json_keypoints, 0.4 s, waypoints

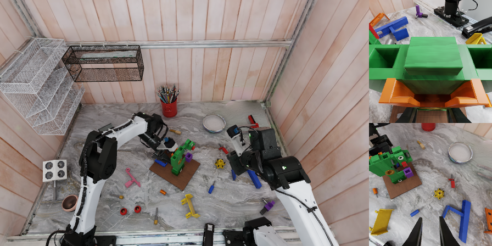R 234 -230 240, 59 31 -74, 47 -88 1, 20. L 305 -20 91, -48 -72 -50, -83 56 -1, 35. Camera -115 -55 858, 63 -1 -77, -3 -100 -1
{"right": {"points": [162.6, -267.3, 329.0, 224.0, -212.2, 239.7, 243.1, -247.6, 239.9]}, "left": {"points": [362.7, 66.1, 150.8, 281.7, -4.6, 90.6, 327.4, -35.7, 91.2]}}

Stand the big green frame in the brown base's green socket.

{"right": {"points": [163.3, -268.6, 329.3, 224.7, -213.3, 240.0, 243.4, -248.2, 240.0]}, "left": {"points": [363.0, 67.4, 135.9, 288.7, -4.1, 71.2, 321.9, -26.9, 70.8]}}
